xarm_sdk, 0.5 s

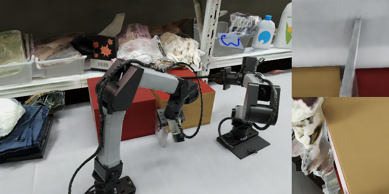R 237 -328 197, 90 39 -21, -27 10 -96, 12. L 130 -13 91, 38 -5 -93, 20 98 2, 46. Camera -494 426 687, 75 -41 -52, -48 -88 0
right.set_servo_cartesian([236.7, -328.5, 197.3, -102.3, 11.2, -69.2])
right.set_gripper_position(108)
left.set_servo_cartesian([129.9, -12.6, 90.8, 178.5, 22.3, 168.1])
left.set_gripper_position(419)

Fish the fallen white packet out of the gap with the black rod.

right.set_servo_cartesian([231.9, -317.9, 193.0, -99.5, 10.8, -65.1])
right.set_gripper_position(0)
left.set_servo_cartesian([132.4, -5.3, 71.1, 175.7, 20.3, 167.6])
left.set_gripper_position(411)
